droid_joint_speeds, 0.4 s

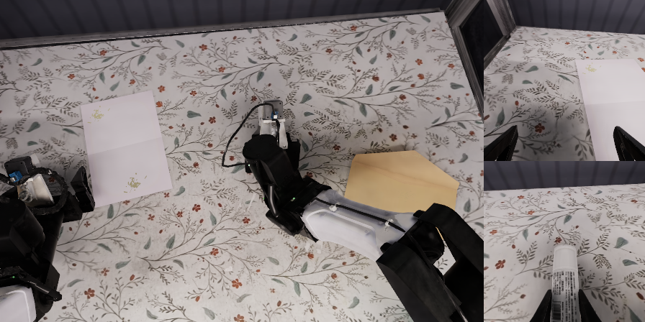R joints 36 117 60 22 31 20, 456 -80 56, 86 -1 -51, -2 -100 -1, 24. L joints 3 91 24 41 0 -2, 390 331 71, 89 7 -45, 9 -100 2, 94. Camera 143 6 765, 34 -4 -94, -10 -100 1

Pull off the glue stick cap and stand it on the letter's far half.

[-0.09, -0.21, -0.27, 0.29, -0.49, -0.32, 0.87, 0.07, -0.34, 0.14, -0.48, 0.55, 0.03, 0.08]
